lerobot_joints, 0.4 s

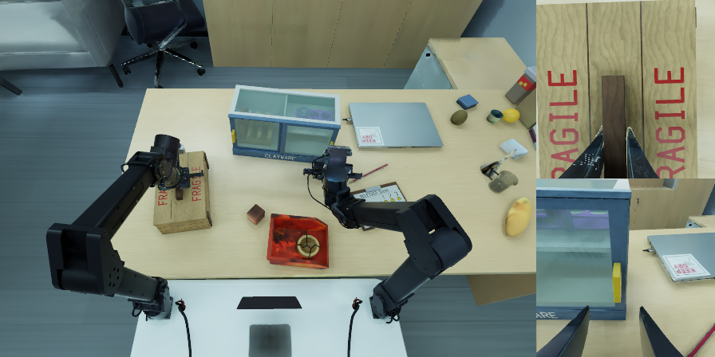R joints 27 95 36 42 34 10, 422 -188 117, 95 -12 -27, -12 -99 1, 45. L joints -7 83 61 -43 -7 -13, 339 285 100, 38 5 -92, 15 -99 0, 18. Camera -113 30 866, 52 -2 -85, 0 -100 2
{"right_j1.pos": 27.1, "right_j2.pos": 94.8, "right_j3.pos": 36.3, "right_j4.pos": 41.6, "right_j5.pos": 33.6, "right_j6.pos": 9.6, "right_grip.pos": 51, "left_j1.pos": -6.8, "left_j2.pos": 83.1, "left_j3.pos": 61.0, "left_j4.pos": -43.3, "left_j5.pos": -6.9, "left_j6.pos": -13.3, "left_grip.pos": 20}

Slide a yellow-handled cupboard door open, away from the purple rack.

{"right_j1.pos": 25.3, "right_j2.pos": 101.8, "right_j3.pos": 45.1, "right_j4.pos": 40.2, "right_j5.pos": 32.0, "right_j6.pos": 9.3, "right_grip.pos": 25, "left_j1.pos": 11.8, "left_j2.pos": 78.7, "left_j3.pos": 64.6, "left_j4.pos": -49.8, "left_j5.pos": 0.6, "left_j6.pos": 3.5, "left_grip.pos": 5}
